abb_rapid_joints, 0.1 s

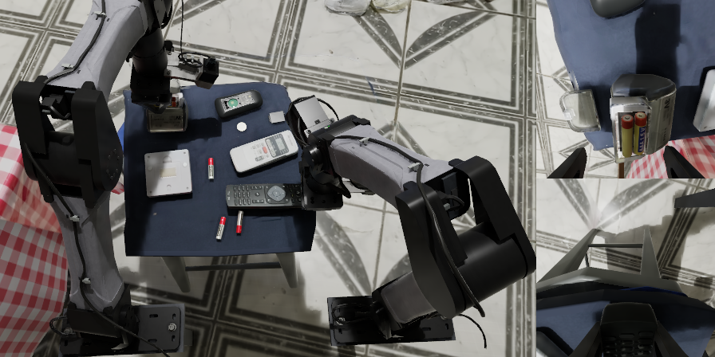R joints 24 91 47 -42 0 115, 230 -118 4, 4 4 -100, -100 1 -4, 42. L joints -10 127 113 -77 -4 80, 421 169 76, -2 9 -100, -100 1 2, 68. Camera -43 -28 814, 36 0 -93, -4 -100 -1
T_ROB_R: MoveAbsJ [24.1,91.1,47.0,-42.0,0.0,114.7], vmax, fine, tool0;
T_ROB_R: g_MoveTo 41.7;
T_ROB_L: MoveAbsJ [-10.3,127.1,113.2,-77.4,-3.7,80.2], vmax, fine, tool0;
T_ROB_L: g_MoveTo 68.2;

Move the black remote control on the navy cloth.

T_ROB_R: MoveAbsJ [22.4,86.3,55.0,-53.7,0.2,109.0], vmax, fine, tool0;
T_ROB_R: g_MoveTo 22.1;
T_ROB_L: MoveAbsJ [-10.4,127.0,113.6,-77.6,-3.7,80.2], vmax, fine, tool0;
T_ROB_L: g_MoveTo 86.2;
